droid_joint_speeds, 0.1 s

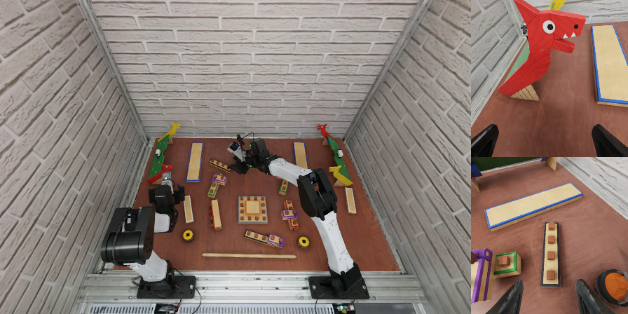R joints 29 139 107 -6 -27 -21, 516 75 83, 38 75 -55, 89 -45 0, 57. L joints 4 92 21 45 -13 7, 376 367 76, 86 28 -43, 21 -96 -20, 93. Camera -118 65 903, 63 0 -78, 0 -100 0

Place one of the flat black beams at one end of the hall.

[0.00, 0.06, 0.04, 0.03, 0.00, -0.02, 0.38, 0.00, 0.00, 0.00, 0.00, 0.00, 0.00, 0.01]
